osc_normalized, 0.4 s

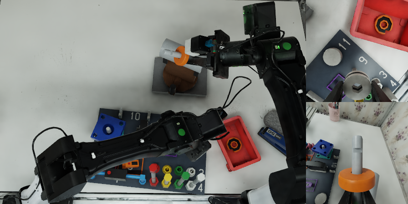R 345 -114 298, 19 83 -52, 96 -5 27, 14. L 186 -148 97, 17 -30 -94, -79 -61 5, 41. Camera -23 -23 990, 34 0 -94, 1 -100 1

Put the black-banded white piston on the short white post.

[0.000, 0.000, 0.000, 0.000, 0.000, 0.000, 1.00, 0.001, -0.003, -0.028, 0.022, 0.010, -0.005, 1.00]
